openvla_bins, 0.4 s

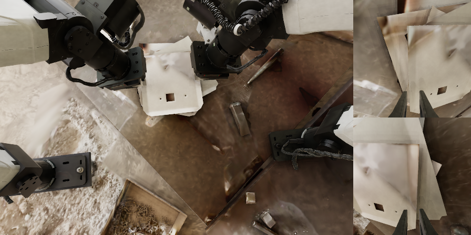R 59 -100 494, -27 24 93, 96 -4 29, 16. L -89 -84 493, 30 18 94, 95 -17 -27, 17. Camera 516, -1 -21 -98

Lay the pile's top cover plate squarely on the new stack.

128 128 132 128 128 128 42 129 128 133 128 128 130 43
